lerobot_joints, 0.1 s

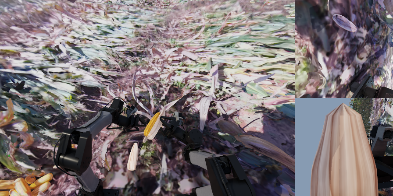R joints 12 82 24 77 -47 104, 307 -52 436, 47 85 22, 9 21 -97, 57. L joints -10 96 70 -41 54 -17, 330 55 333, 7 -82 -56, -13 -57 81, 76. Camera -113 -19 1023, 70 5 -71, 6 -100 -1
{"right_j1.pos": 12.3, "right_j2.pos": 82.1, "right_j3.pos": 24.0, "right_j4.pos": 77.1, "right_j5.pos": -47.5, "right_j6.pos": 104.4, "right_grip.pos": 62, "left_j1.pos": -10.3, "left_j2.pos": 95.8, "left_j3.pos": 69.5, "left_j4.pos": -41.0, "left_j5.pos": 53.7, "left_j6.pos": -16.5, "left_grip.pos": 83}

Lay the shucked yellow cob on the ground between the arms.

{"right_j1.pos": 12.3, "right_j2.pos": 82.1, "right_j3.pos": 24.0, "right_j4.pos": 77.1, "right_j5.pos": -47.5, "right_j6.pos": 104.4, "right_grip.pos": 55, "left_j1.pos": -8.6, "left_j2.pos": 96.2, "left_j3.pos": 76.9, "left_j4.pos": -51.6, "left_j5.pos": 65.8, "left_j6.pos": -12.1, "left_grip.pos": 83}
